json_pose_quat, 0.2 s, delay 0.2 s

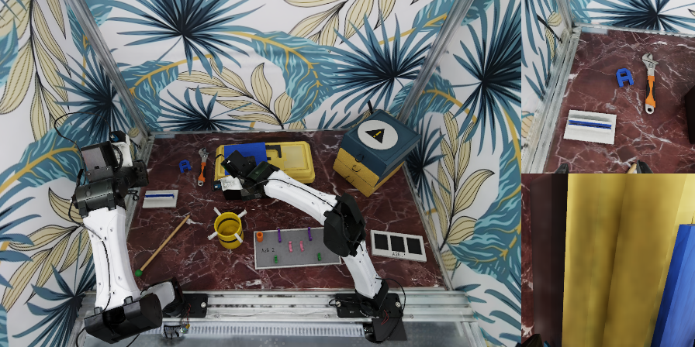R 388 79 164, 62 13 -77, 75 18 63, 94. L 305 379 337, 74 11 -66, 15 -99 0, 39. Camera -146 11 974, 56 2 -83, 0 -100 -2
{"right": {"position": [0.388, 0.079, 0.164], "rotation": [0.215, 0.587, 0.736, 0.260], "gripper": 0.094}, "left": {"position": [0.305, 0.379, 0.337], "rotation": [0.030, -0.909, -0.069, -0.411], "gripper": 0.039}}

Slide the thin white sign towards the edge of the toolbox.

{"right": {"position": [0.391, 0.076, 0.162], "rotation": [0.213, 0.587, 0.738, 0.256]}, "left": {"gripper": 0.040}}
